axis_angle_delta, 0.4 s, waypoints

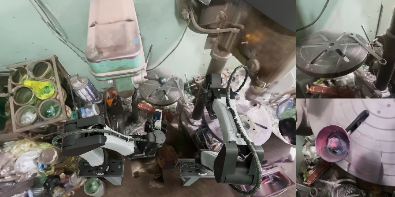R 254 -302 102, 36 -30 -88, -92 -30 -27, 92. L 210 -43 84, 95 -27 -18, -28 -96 -1, 51. Camera -184 -11 817, 56 3 -83, 1 -100 -3

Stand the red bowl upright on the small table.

right position: 2.1 -0.1 -1.0; rotation: -0.44 0.30 0.84 33.7; gripper: 9.2
left gripper: 5.0
